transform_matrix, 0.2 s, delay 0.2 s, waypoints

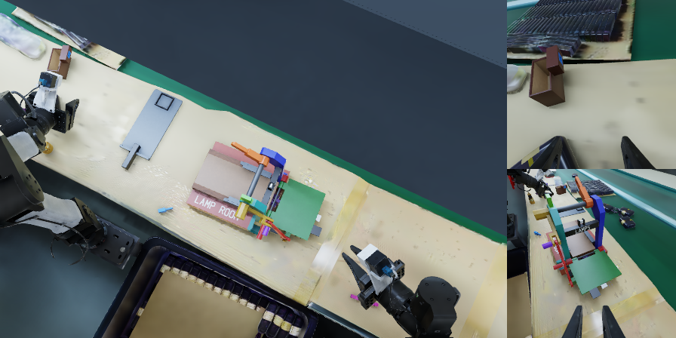R 209 -169 204, 37 83 -41, 91 -40 0, 20. L 263 624 54, 79 21 -58, 14 -98 -16, 59. Camera 64 -26 1053, 24 12 -96, 45 -89 0
right matrix: 0.167 0.915 0.368 0.209 0.378 -0.404 0.833 -0.169 0.910 0.000 -0.414 0.204; gripper: 0.020
left matrix: 0.599 0.140 0.788 0.263 -0.047 -0.977 0.210 0.624 0.799 -0.163 -0.579 0.054; gripper: 0.059

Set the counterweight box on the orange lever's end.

right matrix: 0.166 0.918 0.359 0.209 0.378 -0.396 0.837 -0.169 0.911 -0.004 -0.413 0.203; gripper: 0.021
left matrix: 0.498 0.293 0.816 0.289 0.117 -0.955 0.271 0.674 0.859 -0.040 -0.510 0.055
